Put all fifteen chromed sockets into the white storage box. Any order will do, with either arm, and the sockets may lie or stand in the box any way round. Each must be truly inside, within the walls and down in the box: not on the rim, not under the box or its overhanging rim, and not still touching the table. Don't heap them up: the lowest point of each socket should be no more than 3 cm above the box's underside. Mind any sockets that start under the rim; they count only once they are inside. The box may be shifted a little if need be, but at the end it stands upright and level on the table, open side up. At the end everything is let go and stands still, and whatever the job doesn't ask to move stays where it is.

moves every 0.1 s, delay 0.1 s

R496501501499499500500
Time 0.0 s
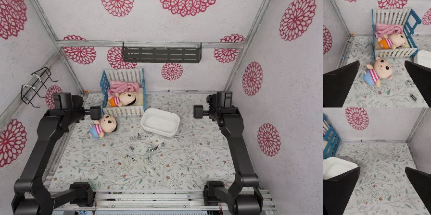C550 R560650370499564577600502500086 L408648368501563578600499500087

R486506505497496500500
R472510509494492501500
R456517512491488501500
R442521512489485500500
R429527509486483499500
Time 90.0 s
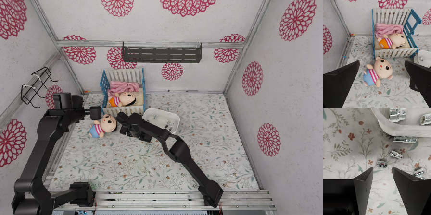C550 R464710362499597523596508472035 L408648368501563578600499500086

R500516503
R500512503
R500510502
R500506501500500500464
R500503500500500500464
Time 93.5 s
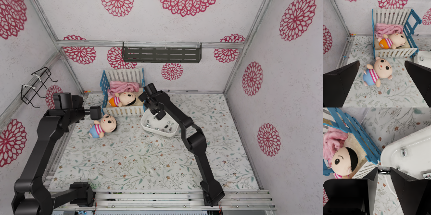C550 R480685400469583547566554448018 L408648368501563578600499500086

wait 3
R499517501496501498490
R498556503488502494490
R500589502481504491490
R501581498483504492490
R501540498492502495490
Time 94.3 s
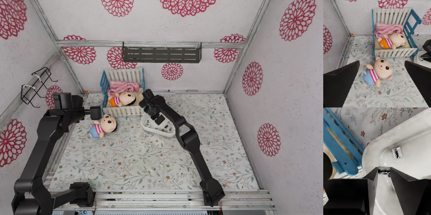C550 R480708400478592533568539438018 L408648368501563578600499500086

R500507500
hold
hold
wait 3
R501500500499500500514
R500499500499500500511
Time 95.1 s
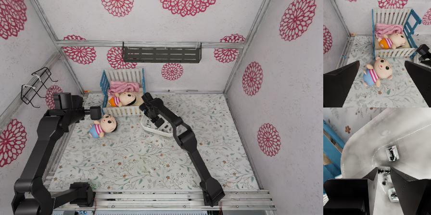C550 R480714400481594529569534436018 L408648368501563578600499500086

R500498500500500500510
hold
hold
hold
hold
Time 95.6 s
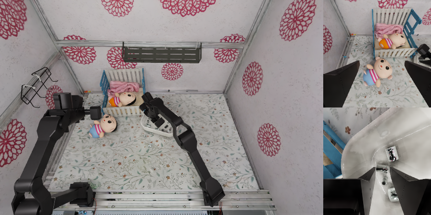C550 R480713400481594529569534436027 L408648368501563578600499500086

R499483501504499502500
R498443502512497507500
R500413500519496510500
R501423497517497509500
R502464498508499504500
R501494499
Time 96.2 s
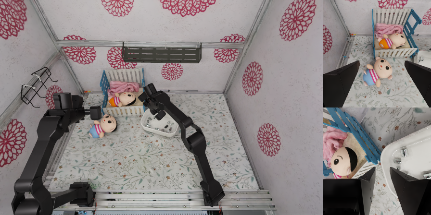C550 R480684400468582548566555449027 L408648368501563578600499500086

R501502500
hold
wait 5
R498503495498500499500
R492510482494500496500
R484519463490500491500
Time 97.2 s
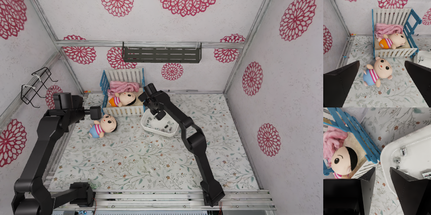C550 R479686398471585544567551447027 L408648368501563578600499500086

R481525448487501486500
R483526440486501482500
R489521438487500480500
R495516444490500481500
R498510455493499484500
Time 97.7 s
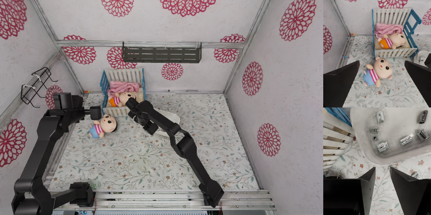C550 R472697369498597525578517440027 L408648368501563578600499500086

R500505472497499490500
R500502489499500496500
hold
hold
hold
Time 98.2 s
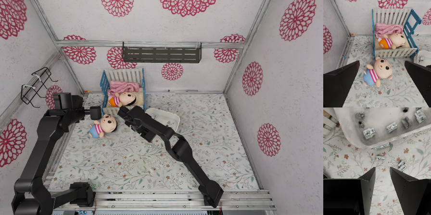C550 R472698362507597522579508440027 L408648368501563578600499500086

hold
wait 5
R500506501500500500512
R501511503500500500512
R501515503
R500510503
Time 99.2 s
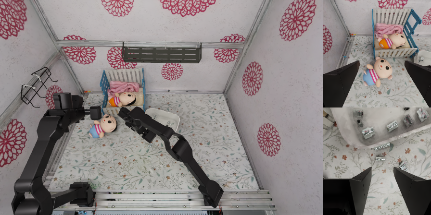C550 R472702363507597522579508439039 L408648368501563578600499500086

R501510503
R501511504
R501515504
R501515504
R501510502
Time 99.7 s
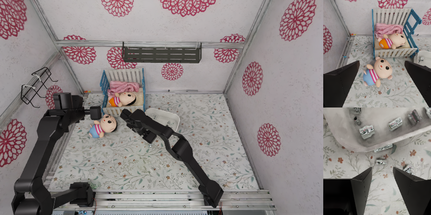C550 R473707364507597522579508439039 L408648368501563578600499500086

R501510502
R500511503
R500514503
R501514504
R501510502
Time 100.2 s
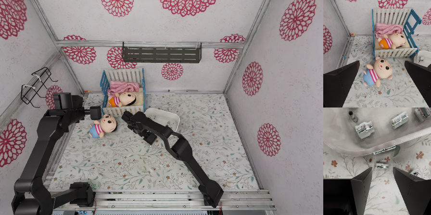C550 R473714366507597522579508439039 L408648368501563578600499500086

R501507502
R501507503
R501506502500500500461
R500503500500500500461
R500501499500500500476
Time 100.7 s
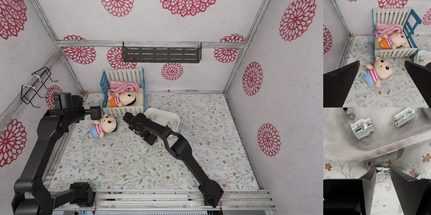C550 R473717367507597522579508439023 L408648368501563578600499500086

R501500500500500500479
R500494498500500500479
R500488497500500500479
R499485497
R499485497
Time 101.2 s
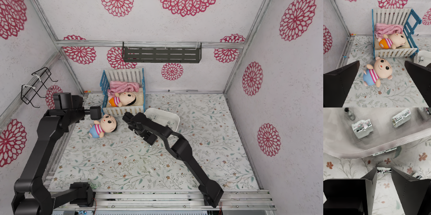C550 R473714366507597522579508440021 L408648368501563578600499500086

R499488497
R499488497
R499486497
R499485497
R499485496
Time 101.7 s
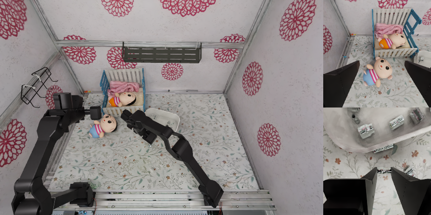C550 R473708364507597522579508440021 L408648368501563578600499500086

R499487497
R500494499
hold
hold
hold
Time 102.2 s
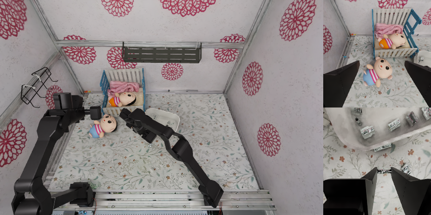C550 R472704364507597522579508440021 L408648368501563578600499500086

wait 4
R506491506498498503490
R519471522497494511490
R530454533497490518490
R528458526499491516490
R513479511500495508490
R502496501
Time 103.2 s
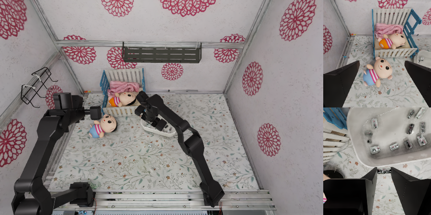C550 R482689374485597519582523447021 L408648368501563578600499500086

hold
hold
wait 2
R512526516498501497490
R539575541493503491490
R550591544492504490490
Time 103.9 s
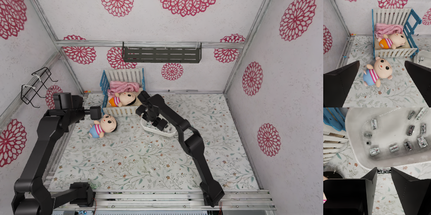C550 R488700381489598515582518445021 L408648368501563578600499500086

R531553523495502495490
R506511504
R497496500
hold
hold
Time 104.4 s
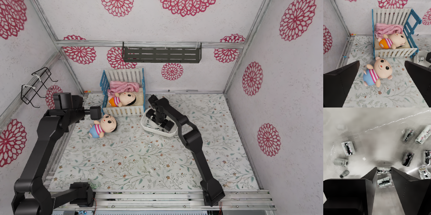C550 R496714386494599510582511443021 L408648368501563578600499500086

hold
hold
R499499500500500500514
R500498500500500500514
R499498500500500500513
hold
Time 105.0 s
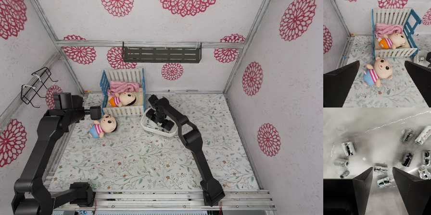C550 R496714386494599510582511443034 L408648368501563578600499500086

hold
hold
R496486492500495499500
R488456473501486499500
R484432456501479499500
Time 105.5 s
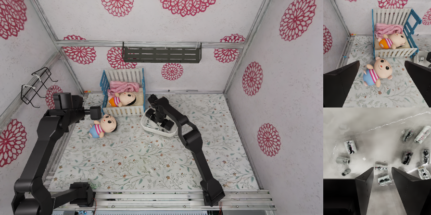C550 R494707383494599510586511449033 L408648368501563578600499500086

R488440460501482499500
R495472479501492500500
R500495496
hold
hold
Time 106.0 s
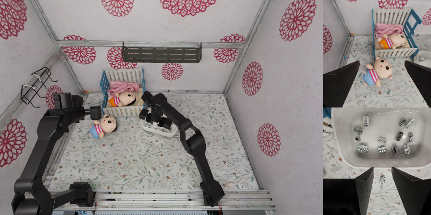C550 R491692372492599510593511464033 L408648368501563578600499500086

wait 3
R498502497500498499500
R493508489500493498500
R487517478501486496500
R483523470502481495500
R483526463502479495500
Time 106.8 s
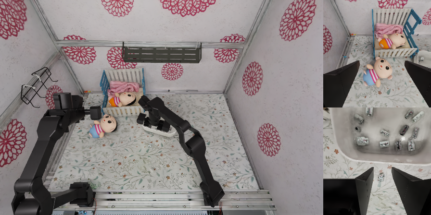C550 R487696366494599510597508476033 L408648368501563578600499500086

R487527461502479495500
R491526462502480495500
R494521469502483496500
R498513480501490498500
R500505492501496499500
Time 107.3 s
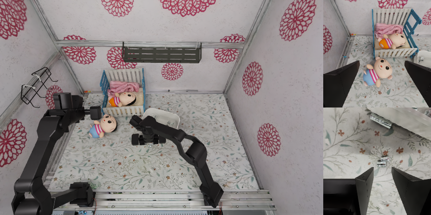C550 R482708349498599511600501509033 L408648368501563578600499500086

hold
hold
hold
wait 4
R500505501
R500509501500501500500
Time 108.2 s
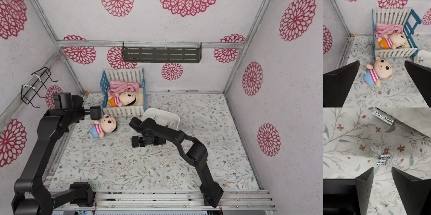C550 R482709348498599512599500511033 L408648368501563578600499500086

R499510501
R500510501500501500500
R500508501
R500508501
R499507501
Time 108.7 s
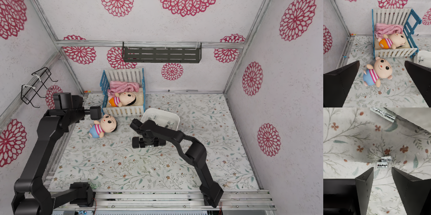C550 R482714349498599512600501510033 L408648368501563578600499500086

R499506501
R499506500
R500505500
R500506500
R500504501
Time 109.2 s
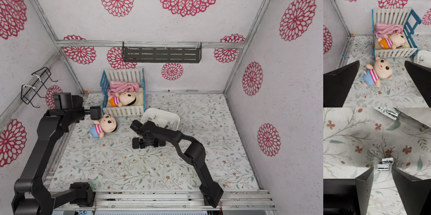C550 R482716349498599513600501510033 L408648368501563578600499500086

R500503500500500500466
R500502500500500500466
R500501500500500500481
R500501500499500499484
R500494499499500499484
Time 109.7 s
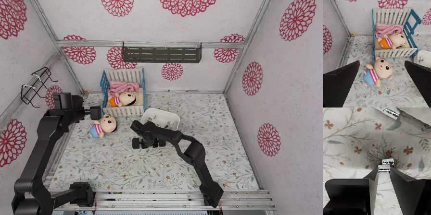C550 R482717349498599512600501510016 L408648368501563578600499500086

R500488498500500500484
R500489498
R500495499
hold
hold
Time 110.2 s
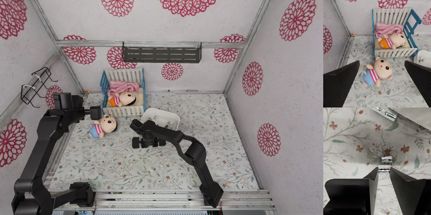C550 R482714348498599512599500510016 L408648368501563578600499500086

hold
R500496504500501500490
R502485516500504502490
R505471530500507504490
R510462539500510505490
R516455543501511506490
R521453541501511506490
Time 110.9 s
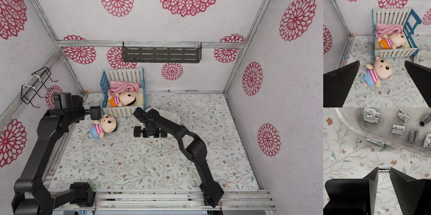C550 R485702361495599513600505499016 L408648368501563578600499500086

R524457535500510505490
R522466527500508504490
R514479515501505503490
R506492506
hold
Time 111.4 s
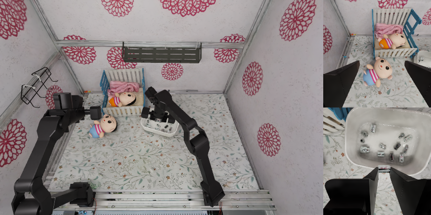C550 R494685375490598515598513484016 L408648368501563578600499500086

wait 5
R502517512499502499490
R511556539497507498490
R523590556495511497490
R525581545496510497490
R513539520498505499490
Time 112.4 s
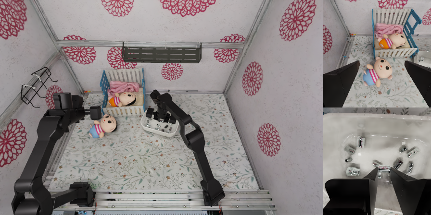C550 R502713391495599511596508472016 L408648368501563578600499500086

R502507505
hold
hold
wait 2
R500500500500500500514
R500498500500500500511
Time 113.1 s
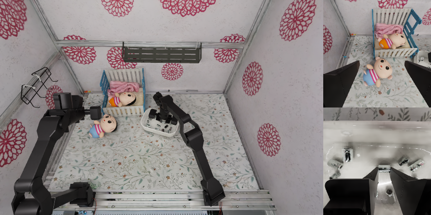C550 R502715392494599511596508472016 L408648368501563578600499500086

R500499499500500500511
hold
hold
hold
R494484491500497500500
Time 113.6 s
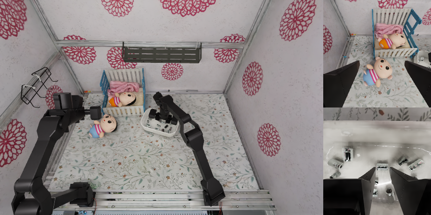C550 R502714392494599511596508472026 L408648368501563578600499500086

R480447468500491500500
R474422447501487500500
R481432450500489500500
R493469475500495500500
R501495495
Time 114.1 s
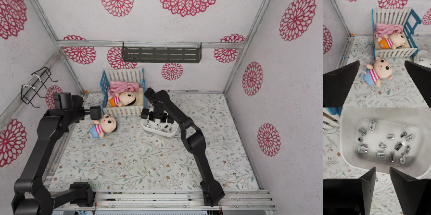C550 R494689375492599510599509486026 L408648368501563578600499500086

R501502501
hold
hold
hold
hold
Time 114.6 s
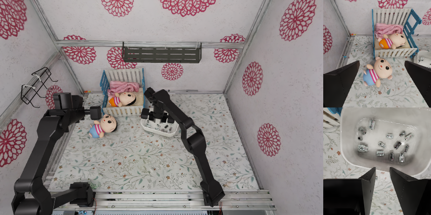C550 R494689375493599510599509486026 L408648368501563578600499500086

R498502499
R495505496502498499500
R490510491503496498500
R486514486505494498500
R485517482506493498500
R485520478506492497500
R486523474507491497500
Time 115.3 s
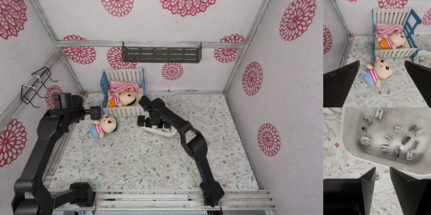C550 R488697367495598517600505497026 L408648368501563578600499500086

R488523472507491497500
R492522472507492498500
R494519474507493499500
R497517477506494499500
R499513483504495499500
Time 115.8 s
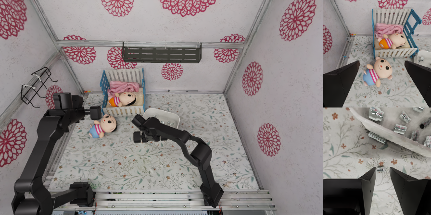C550 R484707353495596528599501512026 L408648368501563578600499500086

R500507489503497499500
R500502496
hold
hold
hold
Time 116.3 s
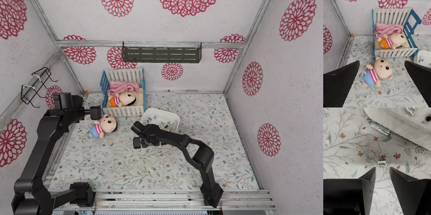C550 R484709351496595530599500515026 L408648368501563578600499500086

hold
R499505502500500500506
R500510504500500500506
R500512503
R500508502
R500507502
R500509502
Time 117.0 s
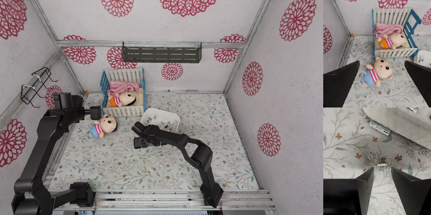C550 R484713352495595531599500514032 L408648368501563578600499500086

R499509502
R499508502
R500507502
R500506502
R500505500499500500468
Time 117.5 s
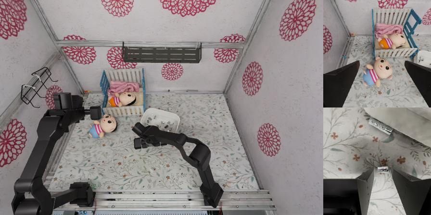C550 R483716353495595531599500514032 L408648368501563578600499500086

R500502500500500500468
R500501500500500500482
R501501500500500500485
R500495497500500500485
R501490495499500500485
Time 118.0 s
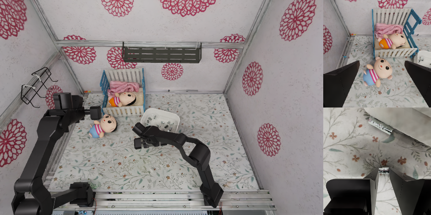C550 R484716353495595530599500515015 L408648368501563578600499500086

R501486495
R500487496
R500493499
R499497500
hold
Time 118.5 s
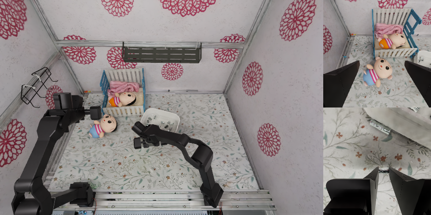C550 R484712352495595530599501515015 L408648368501563578600499500086

hold
R500498503
R499493508499502500490
R497487514497503501490
R497480520496505502490
R498476524495505503490
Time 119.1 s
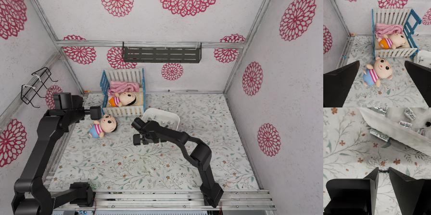C550 R483707357495596527599502511015 L408648368501563578600499500086

R501472526495506503490
R504470526494507504490
R507470525494507504490
R509471522494506504490
R511474519495506503490
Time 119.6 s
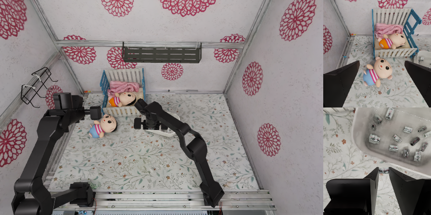C550 R484694369492598520600508500015 L408648368501563578600499500086

R511479513496505503490
R509485509497504502490
R505491504498502502490
R502497502
hold
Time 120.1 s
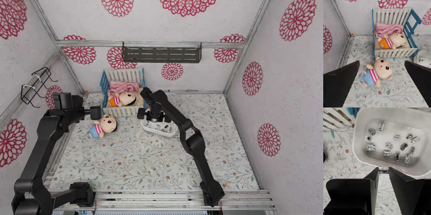C550 R489685374489598515599512492015 L408648368501563578600499500086

hold
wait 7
R500508507500501500490
R500529523501504501490
R502552540502507502490
R507566548503509502490
